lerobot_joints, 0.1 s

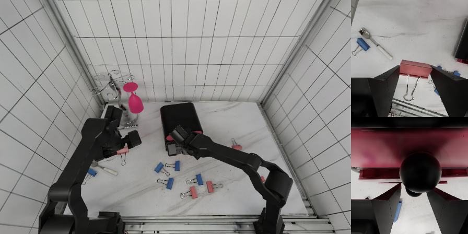R joints 49 112 85 -37 19 35, 347 11 98, 52 9 -85, 16 -99 -1, 43. L joints -3 82 77 -74 -2 -27, 279 293 186, 19 3 -98, 41 -91 6, 48. Camera -41 58 802, 64 0 -77, 0 -100 0
{"right_j1.pos": 49.3, "right_j2.pos": 112.0, "right_j3.pos": 84.7, "right_j4.pos": -36.9, "right_j5.pos": 19.3, "right_j6.pos": 35.2, "right_grip.pos": 50, "left_j1.pos": -3.0, "left_j2.pos": 82.4, "left_j3.pos": 77.0, "left_j4.pos": -73.6, "left_j5.pos": -2.2, "left_j6.pos": -27.4, "left_grip.pos": 56}

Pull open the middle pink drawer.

{"right_j1.pos": 49.2, "right_j2.pos": 112.2, "right_j3.pos": 84.6, "right_j4.pos": -36.6, "right_j5.pos": 19.3, "right_j6.pos": 35.2, "right_grip.pos": 24, "left_j1.pos": -3.0, "left_j2.pos": 82.4, "left_j3.pos": 77.0, "left_j4.pos": -73.6, "left_j5.pos": -2.2, "left_j6.pos": -27.4, "left_grip.pos": 42}
